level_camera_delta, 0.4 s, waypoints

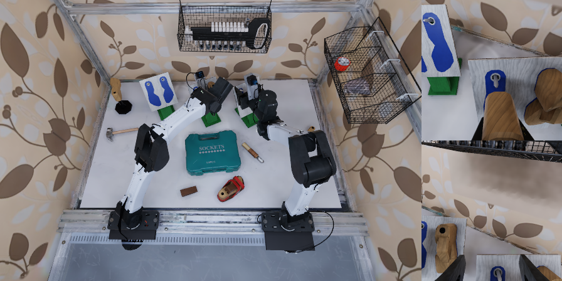R 117 716 634, -41 9 91, 90 -9 42, 57. L -60 760 621, -31 61 73, 92 0 38, 29. Camera 947, -2 88 47, 100 2 0

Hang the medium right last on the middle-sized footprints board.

R499501499498500499501 L498496504502499500471
